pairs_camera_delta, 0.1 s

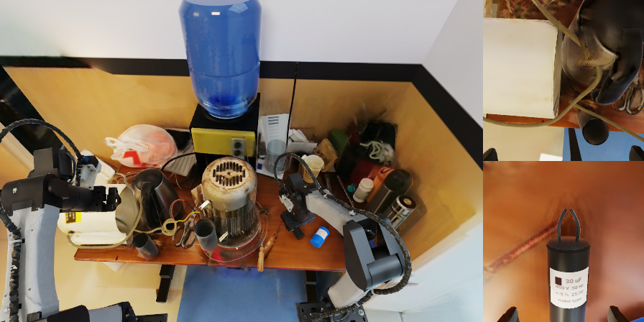R 199 234 896, 2 56 83, 91 -36 22, 63. L -401 115 683, -2 23 97, 100 -3 3, 93. Camera 879, -1 -67 -74

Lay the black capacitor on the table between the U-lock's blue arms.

R: position x=+4 y=+11 z=+15 rotation rx=-0.2 ry=+0.9 rz=+0.1 grip=-1
